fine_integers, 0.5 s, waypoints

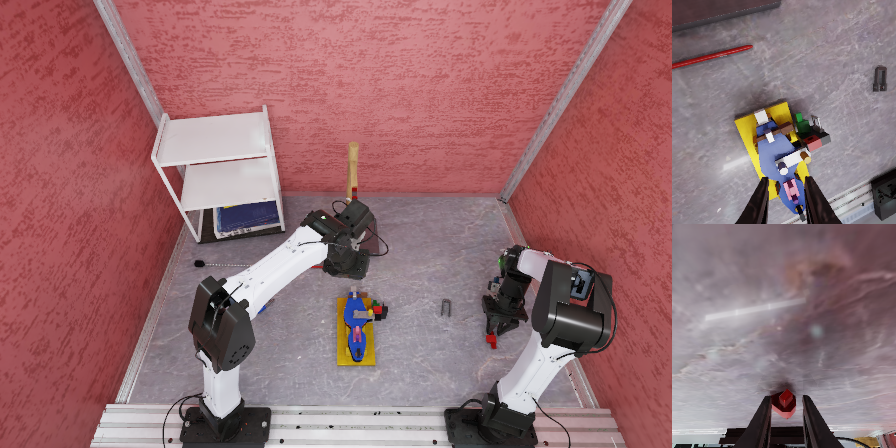R 229 -384 21, -35 7 -93, -19 -98 0, 23. L 306 8 186, 15 -30 -94, -28 -93 25, 26. Camera -116 57 901, 63 0 -77, 1 -100 1
22877,-38361,2124,-30408,2894,5633,2331,30581,769,18580,28254,-3742,2795,2559

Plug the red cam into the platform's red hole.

22856,-38409,1335,-30469,2565,5517,2300,30582,755,18600,28249,-3747,2802,2536
